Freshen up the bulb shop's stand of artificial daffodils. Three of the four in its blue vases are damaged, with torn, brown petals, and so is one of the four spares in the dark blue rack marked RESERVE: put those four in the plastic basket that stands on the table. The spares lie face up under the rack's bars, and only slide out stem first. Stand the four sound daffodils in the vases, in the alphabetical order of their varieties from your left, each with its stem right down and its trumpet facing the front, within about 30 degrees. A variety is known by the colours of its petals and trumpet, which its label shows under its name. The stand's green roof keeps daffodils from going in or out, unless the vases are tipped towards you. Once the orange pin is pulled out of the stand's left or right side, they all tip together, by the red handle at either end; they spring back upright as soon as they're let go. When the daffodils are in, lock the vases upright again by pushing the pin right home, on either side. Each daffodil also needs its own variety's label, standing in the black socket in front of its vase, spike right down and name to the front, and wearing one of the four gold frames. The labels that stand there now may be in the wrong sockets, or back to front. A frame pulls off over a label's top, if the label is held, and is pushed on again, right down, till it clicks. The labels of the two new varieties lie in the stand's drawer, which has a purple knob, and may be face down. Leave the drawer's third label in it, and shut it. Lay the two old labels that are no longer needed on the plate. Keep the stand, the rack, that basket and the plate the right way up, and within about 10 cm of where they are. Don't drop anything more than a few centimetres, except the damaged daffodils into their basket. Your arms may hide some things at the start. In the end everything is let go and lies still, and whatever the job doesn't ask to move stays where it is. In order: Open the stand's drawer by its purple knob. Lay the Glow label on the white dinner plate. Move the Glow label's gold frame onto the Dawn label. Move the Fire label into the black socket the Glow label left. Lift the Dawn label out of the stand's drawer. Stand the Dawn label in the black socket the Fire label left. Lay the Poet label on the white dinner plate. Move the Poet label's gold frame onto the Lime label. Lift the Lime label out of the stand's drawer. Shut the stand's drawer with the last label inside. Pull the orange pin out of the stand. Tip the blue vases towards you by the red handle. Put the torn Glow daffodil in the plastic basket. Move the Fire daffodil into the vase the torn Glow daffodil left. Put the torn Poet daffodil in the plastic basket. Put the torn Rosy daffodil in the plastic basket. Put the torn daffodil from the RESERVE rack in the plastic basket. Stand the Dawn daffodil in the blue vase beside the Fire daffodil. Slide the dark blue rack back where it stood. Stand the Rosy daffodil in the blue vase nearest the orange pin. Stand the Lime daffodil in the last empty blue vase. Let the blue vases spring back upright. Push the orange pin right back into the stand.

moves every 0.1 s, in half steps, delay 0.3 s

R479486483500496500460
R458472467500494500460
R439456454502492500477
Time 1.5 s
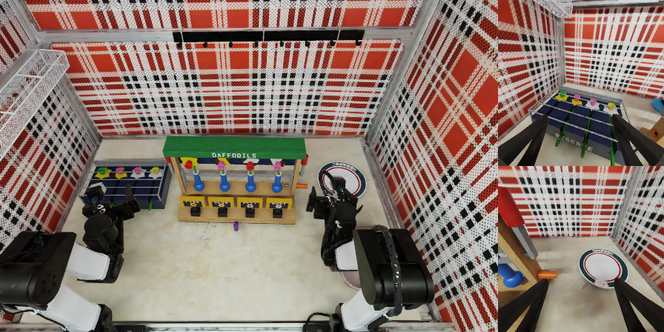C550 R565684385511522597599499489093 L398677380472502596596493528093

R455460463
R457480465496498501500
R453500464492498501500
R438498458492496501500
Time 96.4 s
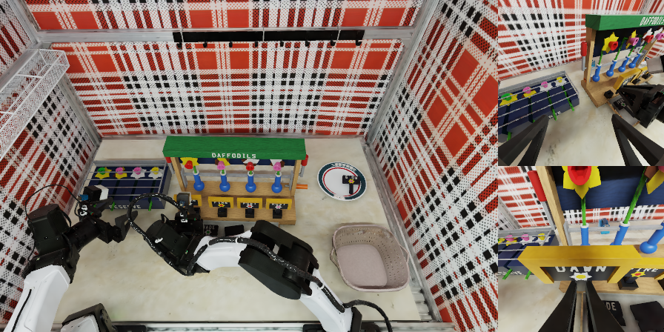C550 R458689374499533595600507499013 L414671362546535582588499452092

R499520506505504493490
R501514506503504493490
R503512506503506493490
R505514503503506493490
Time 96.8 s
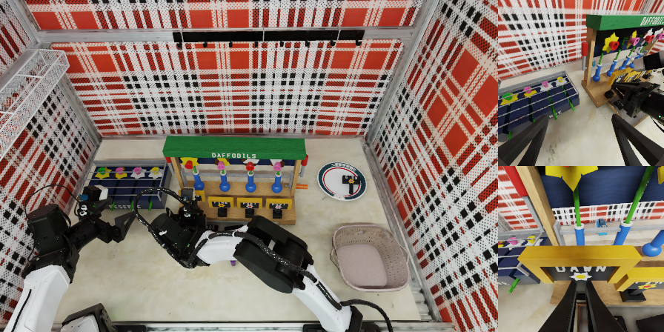C550 R459691378502532595600506496013 L413671362545535582588499452092

R505514503503506493490
R507514503503506493490
R507508503503504493490
R504500501
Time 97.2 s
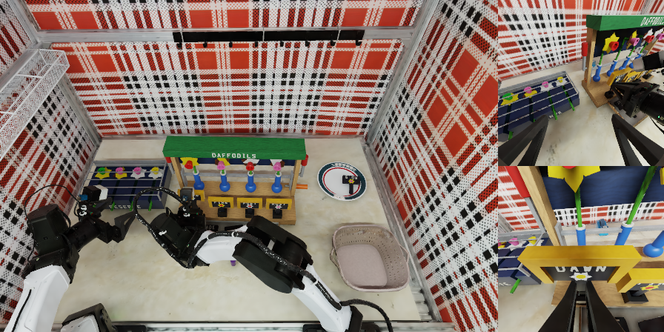C550 R458692378502532595600506496013 L413670362545535582588499452092

R502494502
R500494502
hold
hold
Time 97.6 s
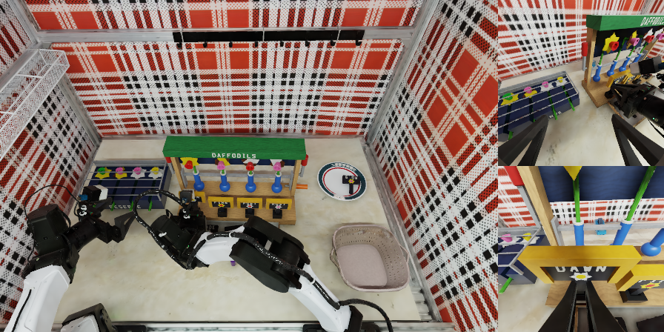C550 R459693378504531595600502495013 L413670362545535582588499452092

hold
hold
R497504494
R492506491
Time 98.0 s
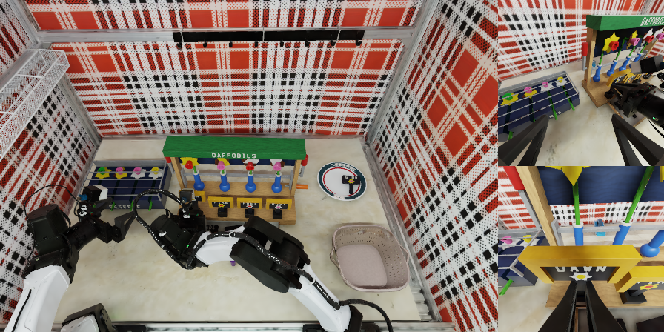C550 R459693379505530595600503494013 L413670362545535582588499452092

R492506491498498500490
R492510487
R491514485498496498490
R492512487
R494514489
R496512490
R496512490
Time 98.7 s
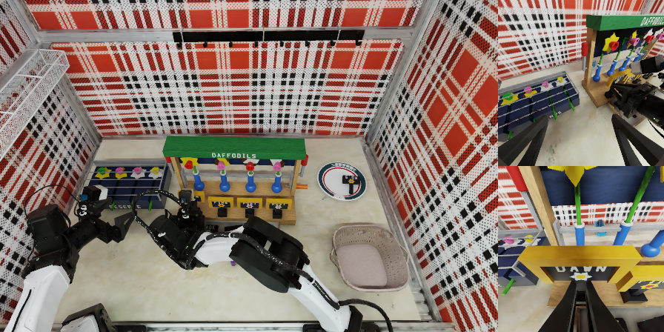C550 R458693378504530595600503495013 L413670362545535582588499452092

R496512490
R496512490
R497510492
R499510494
R502508498
R502508498
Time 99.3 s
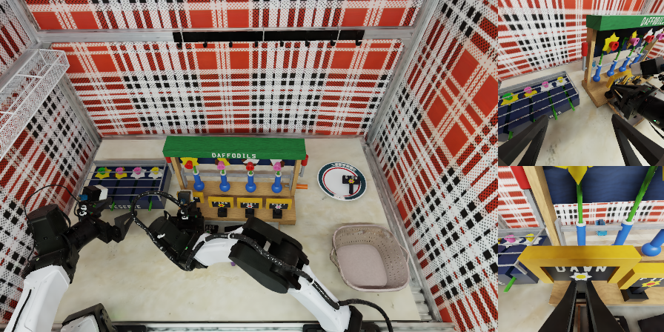C550 R458693377503530595600503496013 L413670362545535582588499452092

R502506498
R502506498
R502506500
R502504500
hold
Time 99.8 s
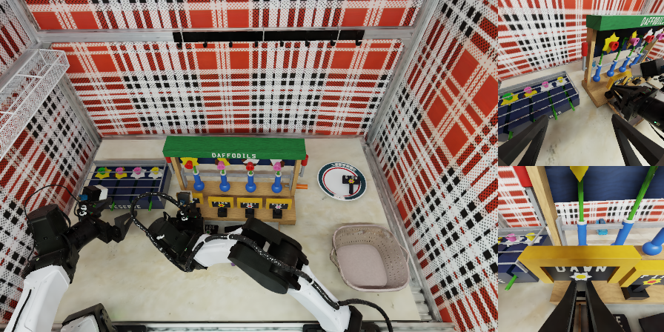C550 R458693377503530595600503496013 L413670362545535582588499452092

hold
hold
hold
R505500503
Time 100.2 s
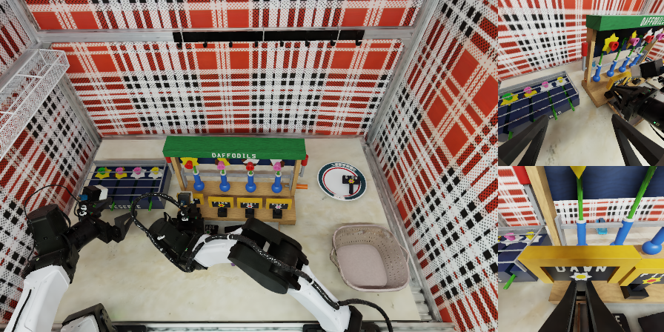C550 R458694377503531595600502496013 L413670362545535582588499452092

R510500508500502498490
R510500510
R506496511
R505496507
R503496508
R503496508
R503496508
R503496508
R503496506
R503496504
R500496502
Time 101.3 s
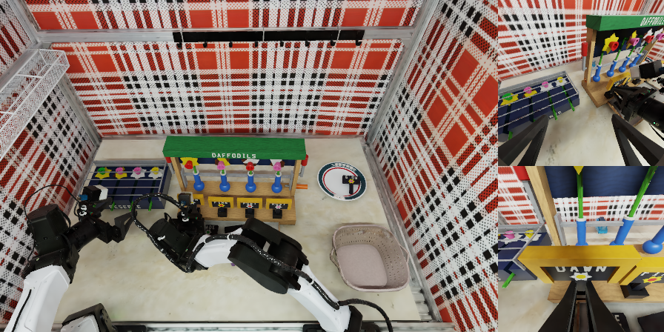C550 R458695377503531595600502496013 L413670362545535582588499452092

R498496500
R498496500
R498496500
R498496502
R498496500
R498496500
R498496502
R498496502
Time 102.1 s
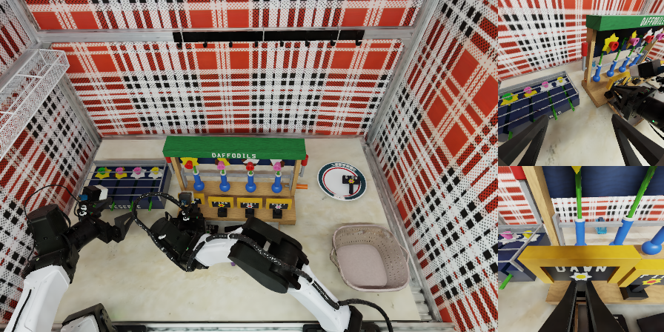C550 R459694378504531595600501496013 L413670362545535582588499452092

R500496502
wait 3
R495500497
R491504493
R491508493
R495516495500500498490
R499522496
R499522496
R499516496
R499510496
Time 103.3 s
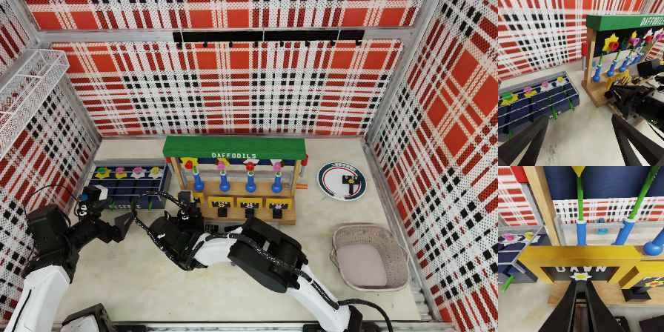C550 R458695378504531595600502496013 L413670362545535582588499452092

R499506496
R499504496
R499504496
R499506496
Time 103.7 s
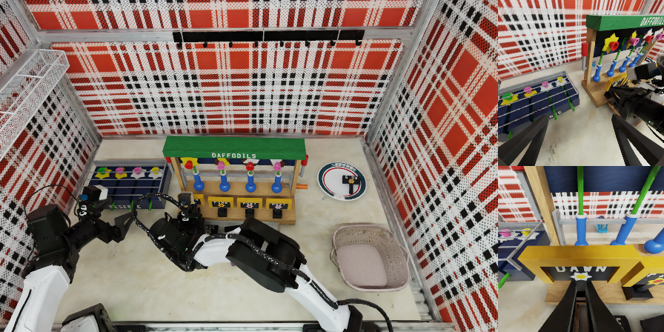C550 R458696378504531595600501496013 L413670362545535582588499452092

R499506496
R499504496
R499500496
hold
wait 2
